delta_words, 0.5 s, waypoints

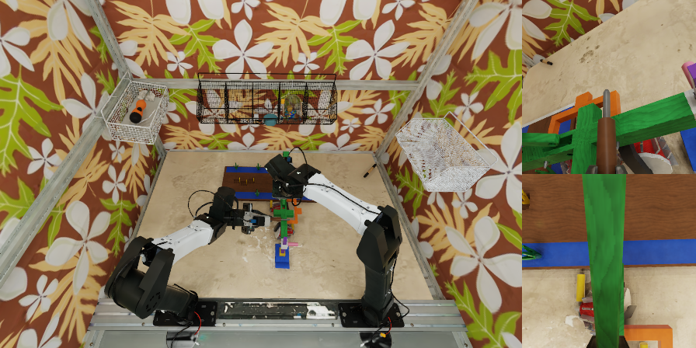R 96 710 494, 0 87 50, 100 2 -4, 10. L 33 718 379, 93 33 14, -6 52 -85, 12. Camera 874, 1 78 63, 100 -1 0

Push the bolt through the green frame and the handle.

R right 1 down 5 near 1 tipnear 1 close 10 L tipaway 0 close 12
